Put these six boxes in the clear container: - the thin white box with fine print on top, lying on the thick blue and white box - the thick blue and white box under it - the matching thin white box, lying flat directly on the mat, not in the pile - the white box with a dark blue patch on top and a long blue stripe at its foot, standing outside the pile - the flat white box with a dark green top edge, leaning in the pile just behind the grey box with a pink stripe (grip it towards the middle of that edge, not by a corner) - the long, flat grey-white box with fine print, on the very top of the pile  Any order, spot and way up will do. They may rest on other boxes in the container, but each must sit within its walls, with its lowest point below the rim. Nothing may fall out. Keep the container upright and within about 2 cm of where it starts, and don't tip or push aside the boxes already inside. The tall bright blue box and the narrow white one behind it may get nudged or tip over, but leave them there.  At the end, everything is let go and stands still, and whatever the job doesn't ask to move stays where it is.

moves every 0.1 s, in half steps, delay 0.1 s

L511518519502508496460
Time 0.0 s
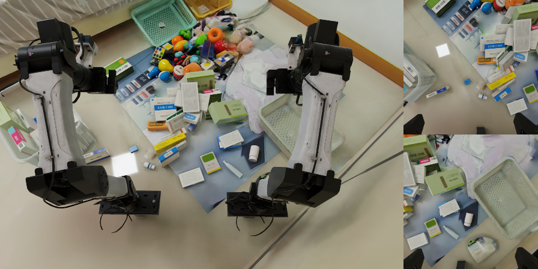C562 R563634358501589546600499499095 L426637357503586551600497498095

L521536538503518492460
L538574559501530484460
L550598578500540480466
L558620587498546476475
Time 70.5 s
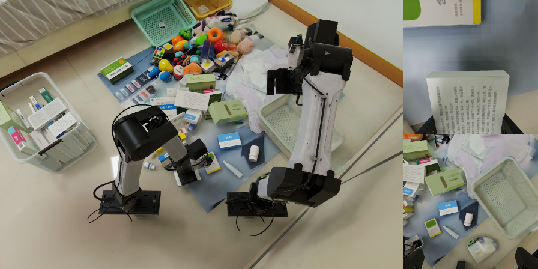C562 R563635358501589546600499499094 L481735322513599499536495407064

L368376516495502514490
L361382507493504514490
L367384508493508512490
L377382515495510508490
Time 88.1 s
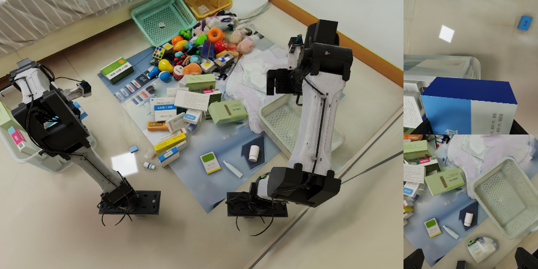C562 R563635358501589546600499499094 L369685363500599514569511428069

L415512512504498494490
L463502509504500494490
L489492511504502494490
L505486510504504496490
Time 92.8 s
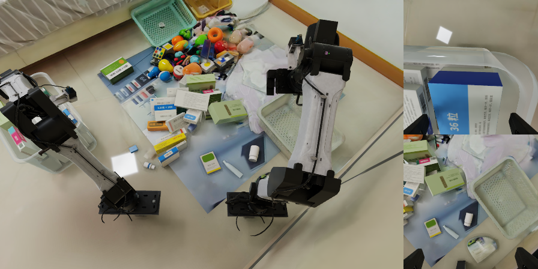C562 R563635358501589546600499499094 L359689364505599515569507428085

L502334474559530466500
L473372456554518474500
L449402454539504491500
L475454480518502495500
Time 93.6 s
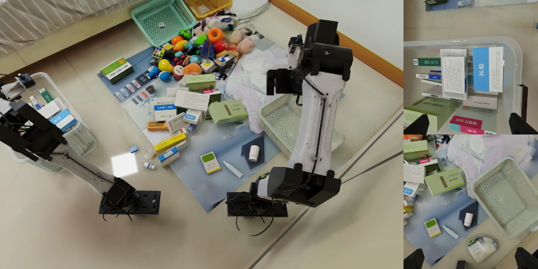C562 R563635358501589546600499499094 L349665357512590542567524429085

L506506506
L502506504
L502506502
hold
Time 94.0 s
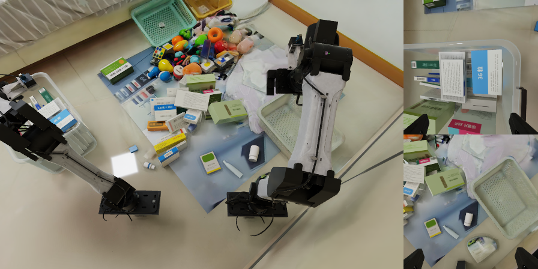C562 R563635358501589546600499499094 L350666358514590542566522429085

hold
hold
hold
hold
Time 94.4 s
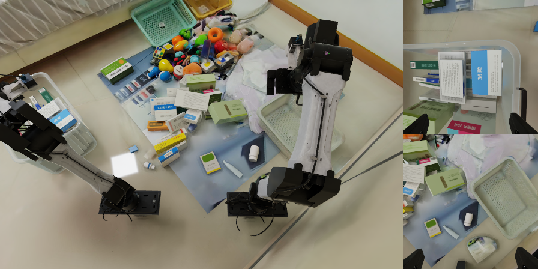C562 R563635358501589546600499499094 L350666358515590542567522429085

hold
hold
hold
hold
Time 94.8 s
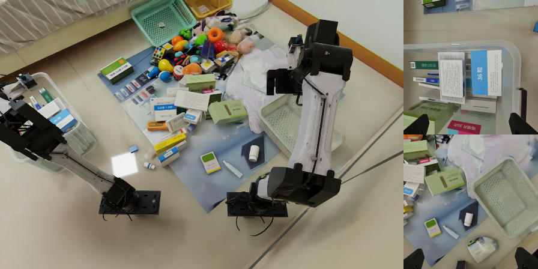C562 R563635358501589546600499499094 L350666358515590542567522429085

hold
hold
hold
hold
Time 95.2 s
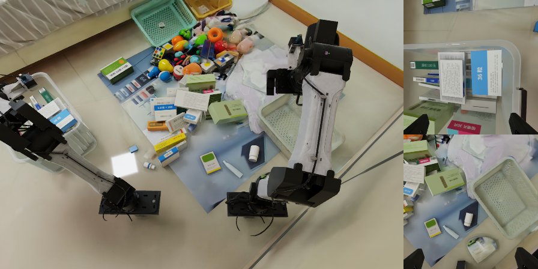C562 R563635358501589546600499499094 L350666358515590542567522429085

done
